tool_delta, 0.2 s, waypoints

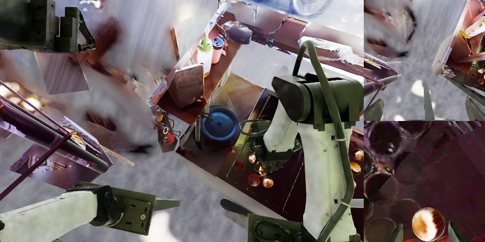R 263 796 154, 35 93 10, 33 -3 -94, 50. L -227 247 256, 10 90 43, 99 -3 -17, 92. Camera 829, -9 92 38, 100 9 0

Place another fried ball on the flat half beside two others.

R496502511500500500501 L500500500500500500500
